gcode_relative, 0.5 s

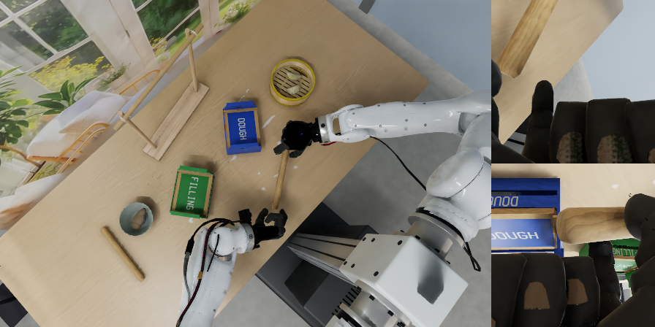R 338 -143 114, -26 55 -79, -92 -40 3, 20, tips -3 -137 176, 2 -177 180, 3 -140 115, 13 -136 104, 23 -130 90. L 242 22 104, 39 -56 -74, -80 -59 3, 32, tips -30 131 183, -29 184 186, -9 137 114, 2 136 103, 13 133 91. Camera 287 129 1130, 12 -16 -98, -75 -66 1

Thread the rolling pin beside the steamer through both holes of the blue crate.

T1 G91 G1 X-0.3 Y0.1 Z0.0 A-0.1 B0.1 C0.1 S0.0
T2 G91 G1 X12.0 Y-22.8 Z-11.8 A-0.3 B0.3 C-0.4 S31.0
